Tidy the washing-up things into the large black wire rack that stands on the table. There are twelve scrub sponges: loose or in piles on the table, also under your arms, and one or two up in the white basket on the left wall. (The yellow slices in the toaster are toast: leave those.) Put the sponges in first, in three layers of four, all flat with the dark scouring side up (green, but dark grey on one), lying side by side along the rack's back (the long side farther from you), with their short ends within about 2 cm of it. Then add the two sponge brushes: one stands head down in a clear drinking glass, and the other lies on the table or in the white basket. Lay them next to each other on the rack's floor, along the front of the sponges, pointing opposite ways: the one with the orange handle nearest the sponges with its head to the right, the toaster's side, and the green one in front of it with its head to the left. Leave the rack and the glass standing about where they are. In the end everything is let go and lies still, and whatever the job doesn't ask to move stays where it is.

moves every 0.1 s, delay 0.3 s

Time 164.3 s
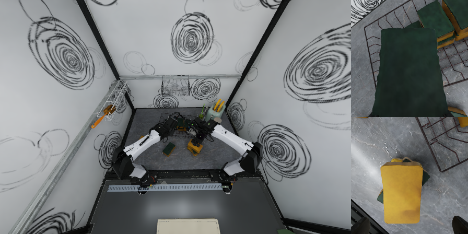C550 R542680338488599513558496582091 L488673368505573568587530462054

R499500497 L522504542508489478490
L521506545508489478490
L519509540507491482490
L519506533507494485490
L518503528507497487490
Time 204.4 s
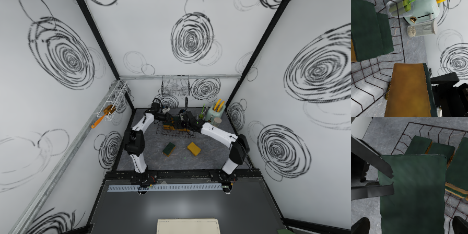C550 R503669371448568551585537538091 L499667381588546511547415478026

R494504508
R495502508
R495500507
R495499507501501501460
R495500507501501501460
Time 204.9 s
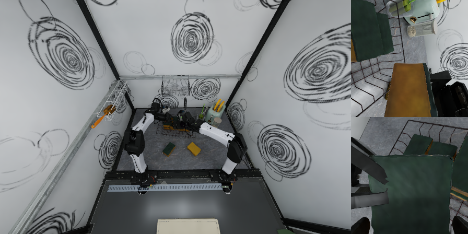C550 R502672372448569551585537537091 L499667381588546511547415478026

R495499507501501501460
R496499508502501501464
R497499508502501501467
R497499508501501501467
R497499508501501501467
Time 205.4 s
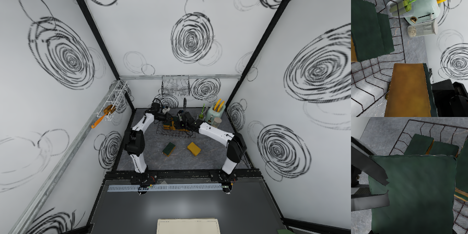C550 R501672372448568551585537538052 L499667381588546511548415478026

R497499508
R497499507
R498498505
R499498504 L503499498
R500498504 L503499498
R500498503 L503499498
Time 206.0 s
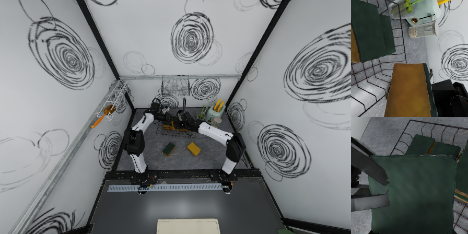C550 R500672373447568551585537538052 L498667381588547512548415478026

R499498502 L503499497
R499498502 L503499497
R500498502 L505498496499501499532
R501497502 L506497494498502498532
R500497501 L505496494498502498527
R501496498 L498496497
R506490493 L487493500
R511485488 L480489500
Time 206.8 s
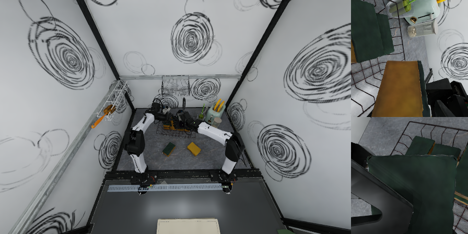C550 R500673374448568551585537538052 L501667380588546510547415477057

R518480495497504496490 L472485494501499501500
R526477502493508492490 L465483490501499502500
R529480511490511490490 L474492476502501508522
R531493515488513487490 L487497463504503513522
R534506517487515486490 L494508456502503518512
